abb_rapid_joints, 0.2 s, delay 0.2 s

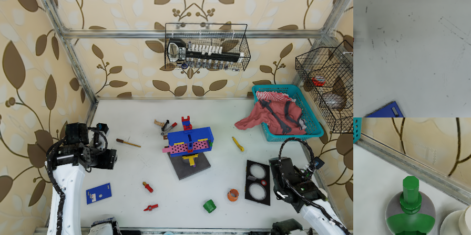R joints 13 43 31 -47 55 54, 195 -404 156, 47 -73 -50, -84 -54 1, 37. L joints 14 61 66 -69 10 20, 242 333 215, 46 -7 -88, -15 -99 0, 77. Camera -120 54 893, 63 2 -78, 1 -100 -2
T_ROB_R: MoveAbsJ [13.3,43.0,30.8,-47.3,55.4,53.7], vmax, fine, tool0;
T_ROB_R: g_MoveTo 36.9;
T_ROB_L: MoveAbsJ [13.8,61.0,65.5,-69.3,10.4,19.6], vmax, fine, tool0;
T_ROB_L: g_MoveTo 77.1;

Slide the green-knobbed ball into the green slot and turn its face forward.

T_ROB_R: MoveAbsJ [-0.3,43.8,24.1,-25.9,46.4,36.1], vmax, fine, tool0;
T_ROB_R: g_MoveTo 38.0;
T_ROB_L: g_MoveTo 78.1;
